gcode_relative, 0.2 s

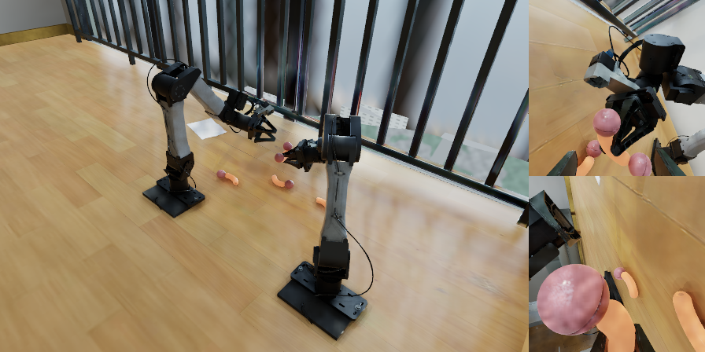R 314 94 97, -33 88 -34, 9 -33 -94, 20. L 340 174 152, 36 -90 -23, -38 -37 85, 61. Camera -545 -564 788, 61 54 -58, 67 -75 1

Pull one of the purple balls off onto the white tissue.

T1 G91 G1 X-0.5 Y-0.1 Z-0.8 A0.0 B-0.1 C0.3 S0.0
T2 G91 G1 X0.3 Y0.0 Z-0.1 A0.0 B0.0 C0.3 S59.5
